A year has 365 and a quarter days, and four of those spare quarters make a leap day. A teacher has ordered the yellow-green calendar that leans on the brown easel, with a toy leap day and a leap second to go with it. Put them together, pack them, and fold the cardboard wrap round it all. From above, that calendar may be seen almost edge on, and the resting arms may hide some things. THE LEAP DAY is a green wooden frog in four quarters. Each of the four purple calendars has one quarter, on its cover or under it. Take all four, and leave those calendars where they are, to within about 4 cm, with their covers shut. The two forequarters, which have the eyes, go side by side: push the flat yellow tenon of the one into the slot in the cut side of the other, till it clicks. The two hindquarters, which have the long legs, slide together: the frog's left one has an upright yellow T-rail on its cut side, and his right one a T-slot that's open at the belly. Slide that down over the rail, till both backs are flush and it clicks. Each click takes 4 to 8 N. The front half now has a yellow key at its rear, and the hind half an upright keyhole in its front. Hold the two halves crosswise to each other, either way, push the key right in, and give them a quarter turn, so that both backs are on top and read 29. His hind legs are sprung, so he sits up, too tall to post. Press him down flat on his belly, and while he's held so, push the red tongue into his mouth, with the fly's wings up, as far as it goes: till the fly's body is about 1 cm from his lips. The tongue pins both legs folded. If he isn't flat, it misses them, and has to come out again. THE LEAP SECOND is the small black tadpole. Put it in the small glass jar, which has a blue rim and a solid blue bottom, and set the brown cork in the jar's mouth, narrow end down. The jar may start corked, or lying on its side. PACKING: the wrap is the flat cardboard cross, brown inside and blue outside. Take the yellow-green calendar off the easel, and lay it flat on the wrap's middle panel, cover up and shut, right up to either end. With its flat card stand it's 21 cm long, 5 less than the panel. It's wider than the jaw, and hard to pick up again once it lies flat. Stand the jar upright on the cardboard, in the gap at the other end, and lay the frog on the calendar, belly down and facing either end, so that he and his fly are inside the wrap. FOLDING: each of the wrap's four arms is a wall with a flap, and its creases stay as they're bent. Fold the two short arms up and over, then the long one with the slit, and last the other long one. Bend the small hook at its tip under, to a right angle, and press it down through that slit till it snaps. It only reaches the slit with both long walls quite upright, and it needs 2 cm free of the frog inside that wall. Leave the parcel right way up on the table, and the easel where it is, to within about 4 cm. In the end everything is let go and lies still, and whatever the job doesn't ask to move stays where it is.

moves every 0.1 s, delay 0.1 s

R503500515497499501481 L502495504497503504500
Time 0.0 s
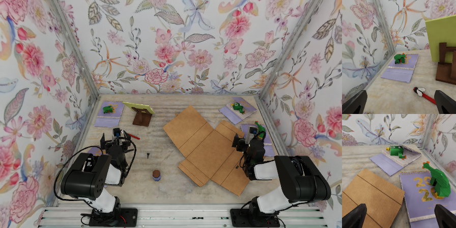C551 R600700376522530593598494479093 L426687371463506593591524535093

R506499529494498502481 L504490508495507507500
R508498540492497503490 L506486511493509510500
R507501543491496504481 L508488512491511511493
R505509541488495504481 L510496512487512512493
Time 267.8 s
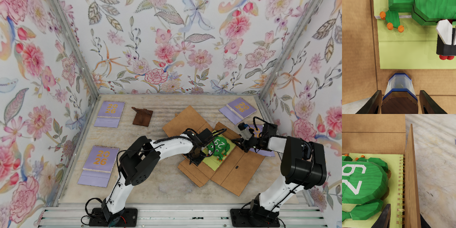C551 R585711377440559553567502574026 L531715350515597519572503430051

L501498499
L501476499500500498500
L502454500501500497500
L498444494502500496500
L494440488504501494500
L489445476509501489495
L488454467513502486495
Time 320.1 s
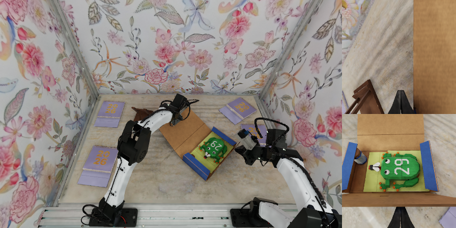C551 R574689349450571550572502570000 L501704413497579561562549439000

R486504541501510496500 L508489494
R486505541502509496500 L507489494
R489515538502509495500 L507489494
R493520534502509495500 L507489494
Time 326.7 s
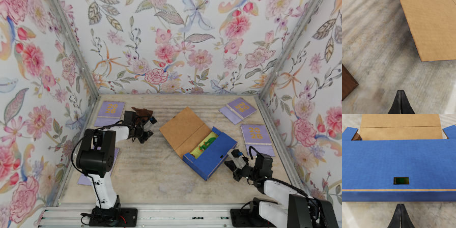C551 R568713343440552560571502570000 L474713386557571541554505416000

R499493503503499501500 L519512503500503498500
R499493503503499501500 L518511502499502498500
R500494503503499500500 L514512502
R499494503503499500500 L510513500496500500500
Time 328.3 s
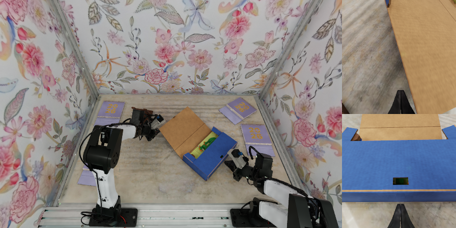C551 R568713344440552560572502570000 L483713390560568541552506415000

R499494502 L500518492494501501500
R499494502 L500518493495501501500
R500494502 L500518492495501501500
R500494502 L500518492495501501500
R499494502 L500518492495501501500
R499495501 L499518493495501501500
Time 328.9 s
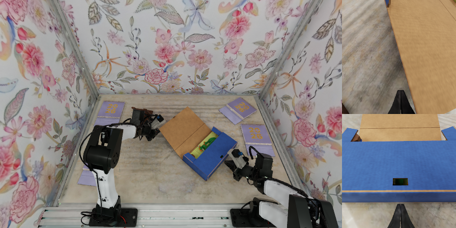C551 R568713344440552561572501570000 L483713390560568541552506415000

R499495502 L500518493495501501500
R500496502 L500515493495501501500
R499496501 L500512494496501501500
R499496501 L500511494496501501500
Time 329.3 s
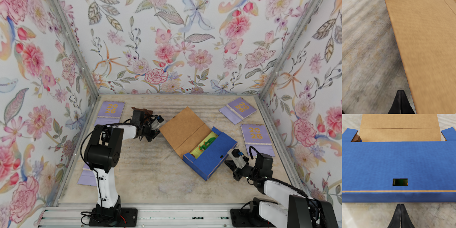C551 R568712344440552561572501570000 L483715390560569540552504415000

R499496501 L500511494496501501500
R499496501 L500511494496501501500
R500496502 L500510494497501501500
R499496502 L500510494497501501500
R500496501 L500509495497501501500
R499496501 L500509495497501501500
R500496502 L500509495
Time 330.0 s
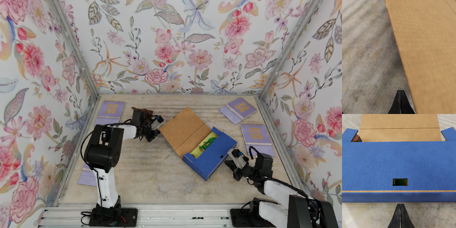C551 R568712344440552561572501570000 L483715390560570540552504415000

R499496501 L500508496
R499496501 L500508496
R499496501 L500506497
R499496501 L500504498
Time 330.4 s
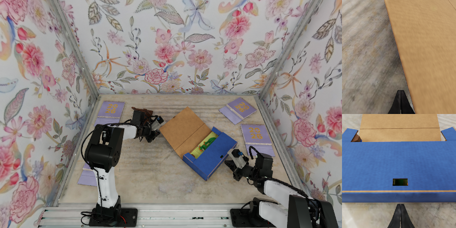C551 R568712344440552561572501570000 L483716389560570539552503415000

R500496502 L500504498
R499496501 L500504498
R499496502 L500504498
R499496501 L500504498
R500496502 L501504498
R500496502 L501503498
R499496502 L500502498
R499496501
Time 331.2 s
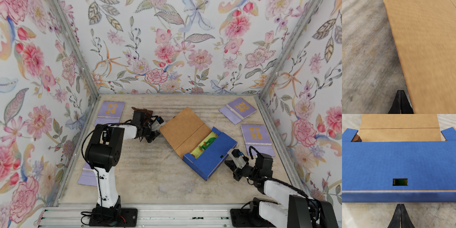C551 R568712344440552561572501570000 L483717389560571538552502414000

R499496501
R500496501
R499496501
R499496501
R499496501
R500496502
R500496502
R499496501
R499496501
R499496501
R499496501
R499496501
R499496501
R499496501
R499496501
R500496502
R500496502
R499496501
R499496501
R499496501 L510490495
R499496502 L519480491500501499500
R499496501 L522466489
R500496502 L519452492502500498500
R500496502 L512446497503498498500
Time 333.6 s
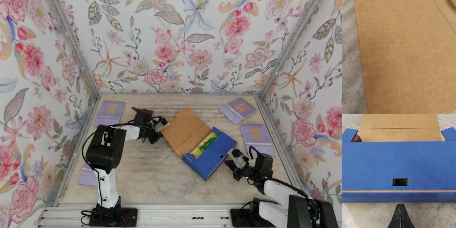C551 R568712344440552561572501570000 L489715385561572534548500412000

R499496501 L515444499504498498500
R499496501 L521443499504499498500
R499496501 L523445498504499498500
R499496502 L527447495503499498500
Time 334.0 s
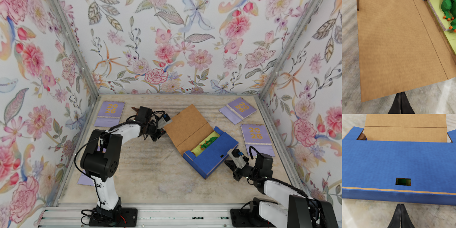C551 R568712344440552561572501570000 L493703382561572534548500412000

R499496501 L528449493503498498500
R500496502 L525456491501497499500
R500496502 L524459490501496500500
R499496501 L525460489501495500500
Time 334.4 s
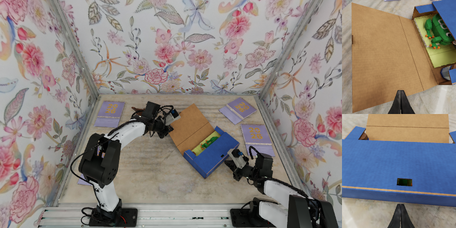C551 R568712344440552561572501570000 L503691379563570533546500411000

R499496501 L525462489502495500500
R499496501 L528464488502495500500
R500496502 L529466488502495500500
R499496501 L527469490502495499500
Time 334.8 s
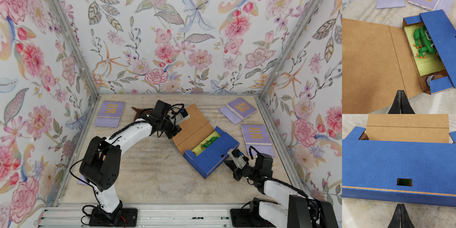C551 R568712344440552561572501570000 L514684373563572531545500411000

R499496501 L529474488501495499500
R499496501 L530480487501494500500
R500496502 L530484487501494501500
R504488500503499501500 L531487485501494500500
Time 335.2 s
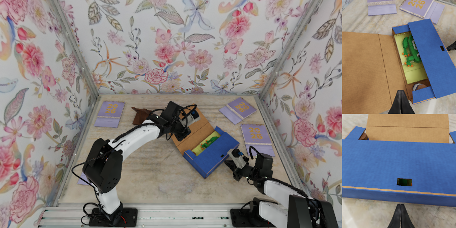C551 R568712344440552561572501570000 L525680367562572530544499410000

R508480499505499500500 L530490485502494499500
R510475497506498500500 L528493486502493499500
R506480494503496501500 L526500485502494499500
R501489488499495502500 L524507486502493500500
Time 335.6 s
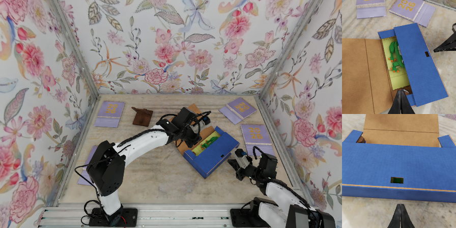C551 R572708344443550565574497568000 L535679358561573529544499410000

R499497483496495503500 L523514485502493500500
R497496486497496503500 L515513491502494500500
R496493492499496503500 L514518492502494500500
R495492497501496502500 L516517494503494499500
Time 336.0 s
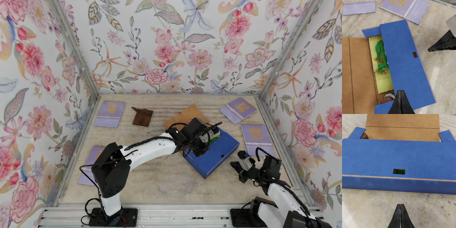C551 R573709340442552562573500568000 L542684349560575528544499410000

R496490500502496502500 L518517494503494498500
R497489501503497502500 L516513495503494498500
R497489502503497502500 L514510499504494497500
R497489502503497502500 L512506504504494496500
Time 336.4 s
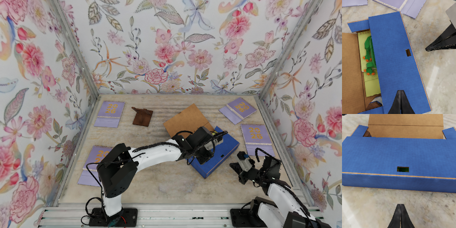C551 R573710339441553561572501569000 L546691345558576529545499411000

R497489502503497502500 L512506505504495496500
R497489502503497502500 L511506505504495496500
R497489503503497502500 L510504504504496496500
R497489503503498502500 L509503504504496497500
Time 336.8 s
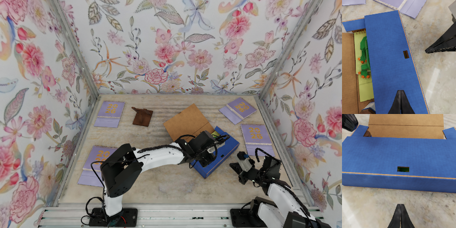C551 R573709339441553561572501569000 L549695344558575531547500412000

R498490502502498502500 L509502504503496497500
R498492502 L508502504503496497500
R498492502 L508502504503496497500
R499493502 L506500505503496497500
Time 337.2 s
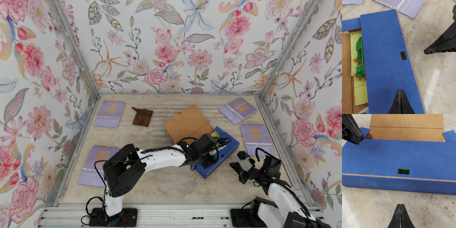C551 R573709339440552561572501570000 L550697343559575531547500412000

R499493501 L504499505503496497500
R499493501 L503498506503496497500
R498493502 L502498506503497498500
R498493502 L503496506503497498500
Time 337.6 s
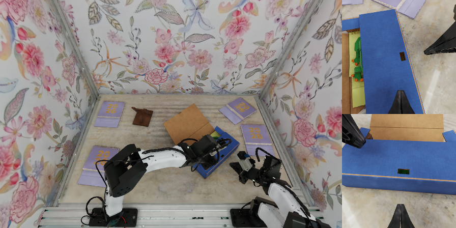C551 R573709339440552561572501570000 L551697343559574532547500412000

R498493502 L502496505503497498500
R499493502 L502496505503497498500
R498493502 L502497505502497498500
R498493502 L502497505502497498500
R499493502 L502496505502497498500
R499493502 L503496505502497498500
R498493502 L503497505502497498500
R498493502 L503496505502497498500
R499493502 L503496505502497498500
R499493502 L503497505502497498500
R498493502 L502496505502497498500
R498493502 L503496505502497498500
R499493502 L502497505502497498500
R499493502 L503496505502497498500
R498493502 L503497505502497498500
R498493502 L502496505503497498500
R499493502 L502497505502497498500
R499493502 L502497505502497498500
R498493502 L503497505502497498500
R498493502 L503497505502497498500
R495500504500500501500 L491489511499495494500
R492506505499502502500 L480481516495492491500
R490513507498504501500 L470472520492491488500
R495512506498506501500 L479465518495492488500
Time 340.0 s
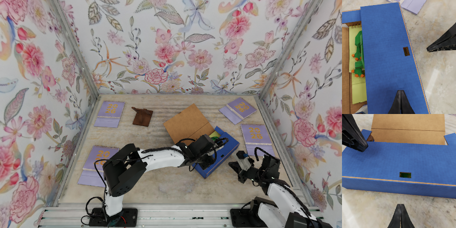C551 R570709340439552560571501571000 L547699344558575531550496414000

R500504512501507500500 L479462516495493485500
R503496519505508499500 L476468514493493485500
R501493521507508499500 L471473513491493485500
R501496515505506500500 L468471520491491483500
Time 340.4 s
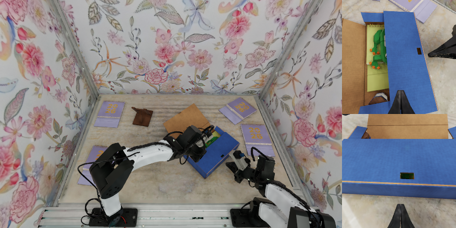C551 R569712342441553561573503568000 L538693350563572530556484419000

R503496511504505500500 L468470519491492482500
R504496508503504500500 L473473515492494483500
R503498504502503500500 L472477515492494482500
R502499503 L471480515491494482500
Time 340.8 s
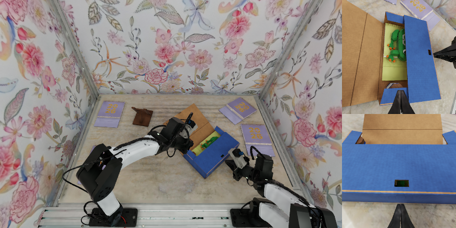C551 R569711344443551565575501566000 L525690357568567528561468428000

R502500502 L475483513492495484500
R502500502 L475486514492494484500
R502500501 L475489514492495484500
L475491513493495485500
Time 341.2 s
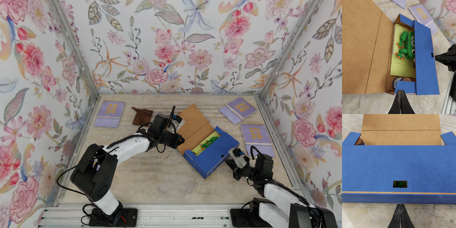C551 R569711345443550565576501565000 L514691361574563525562452438000

L473494516493494485500
L474500515492495485500
L474504514492495485500
L473510516491495486500
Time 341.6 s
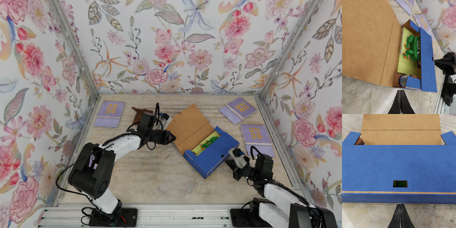C551 R569711345443551565576501565000 L505692366578557526561440448000

R501499502 L473512515491495485500
R500499502 L474510516492495486500
L476513515493495487500
L481514514495497488500
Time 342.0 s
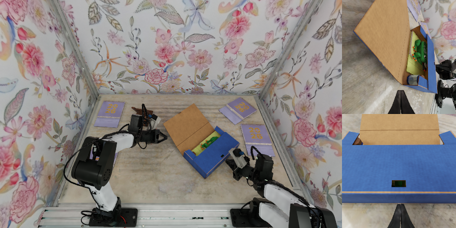C551 R569711345444550566577501564000 L494699371582551525557427462000

L485515512496497489500
L490510509498498491500
L498507506500500494500
L504505506503501496500
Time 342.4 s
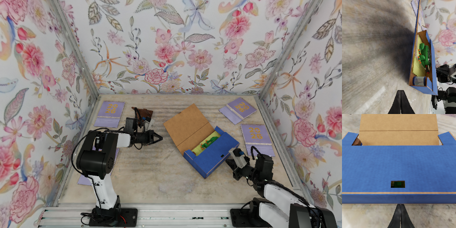C551 R569711345445550566577500564000 L487707374585545525551419472000

L507506505503501498500
L507506505503500499500
L506505504
L506505504
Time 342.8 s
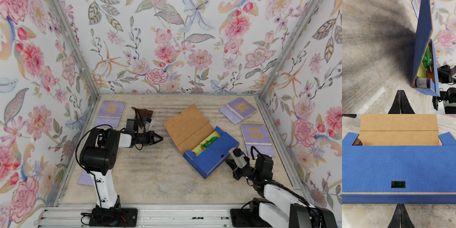C551 R569711345444550566577500564000 L488709375586544525550418471000

L504507504
L504507504
L503506504
L502504504
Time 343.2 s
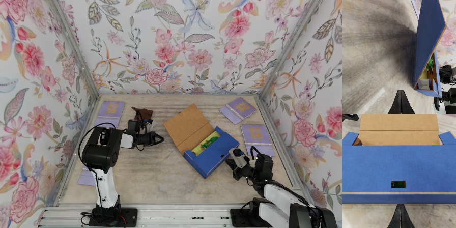C551 R569711345444550566577500564000 L490712376587543525549418470000

L501502504
L501501503
L501501503
L501501502
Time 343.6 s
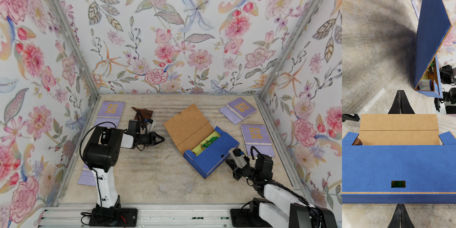C551 R569711345444550566577501564000 L490712376587543525549418470000

L500501502
L500501502
L500501502
L500501502
L500501503
L500501503
L500501503
L500501503
L500501503
L500501502
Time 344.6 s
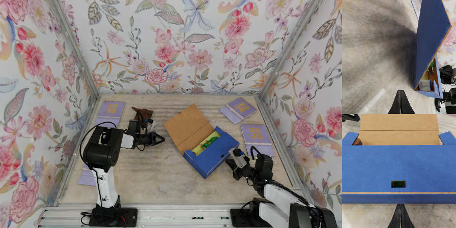C551 R569711345444550566577501564000 L490712376587543525549418470000

hold
hold
hold
hold
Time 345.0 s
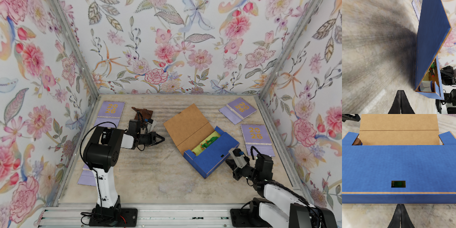C551 R569711345444550566577501564000 L490712377586543526550419469000

L505498514500501501500
L511495527
L512493531
L513492533
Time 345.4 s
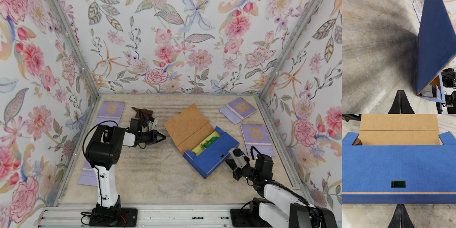C551 R569711345444550566577501564000 L492712381586543526550419469000

L514495533
L516497537
L517496538
L514481523498500500500
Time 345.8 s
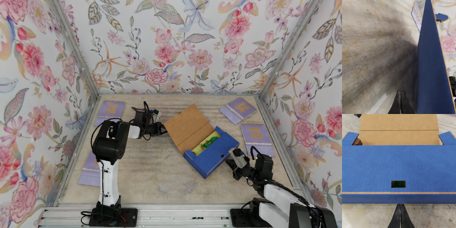C551 R569711345444550566577501564000 L498711393587543526550420467000

L512468509499501499500
L510458499500501499500
L514447494
L519435492504502498500
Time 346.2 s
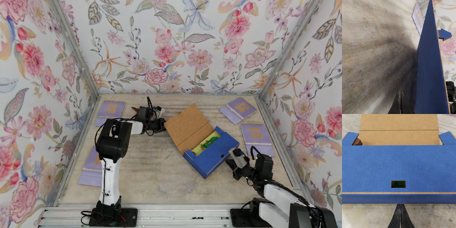C551 R569711345444550566577501564000 L501708396586544524550419470000

L521433492506502497500
L523436491506501497500
L524441489504500497500
L523446488503500498500
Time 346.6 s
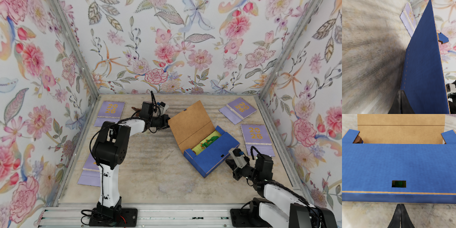C551 R569711345444550566577501564000 L507696392587544524549419468000

L527448483503501498500
L529450480502500498500
L527453481502500498500
L529456478503500497500
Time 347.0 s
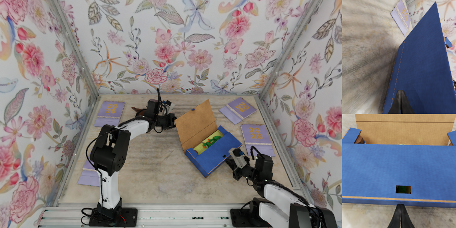C551 R569711345444550566577501564000 L515688386587544522550419469000

L530460477503499497500
L528464477503499497500
L529467476503499497500
L530468476504499497500
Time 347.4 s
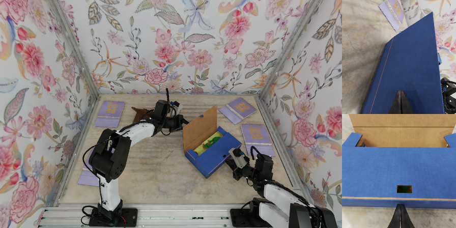C551 R569711345444550566577501564000 L525682379587545521550419469000

L528470479504498497500
R504492498502500499500 L528475475504498497500
R508484496503499499500 L527479472504498497500
R509480495504499499500 L523482473503498497500
